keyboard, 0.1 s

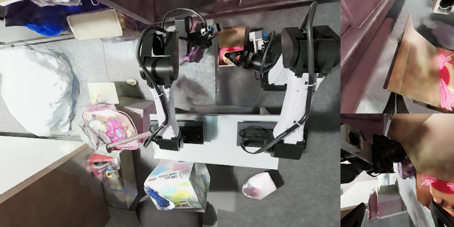R 31 818 17, -93 27 26, 26 96 -4, 91. L -30 864 114, 79 56 25, 32 -2 -95, 0. Camera 958, -26 92 -29, 96 28 0

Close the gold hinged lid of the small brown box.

R> r1 L> r5 s1 e1
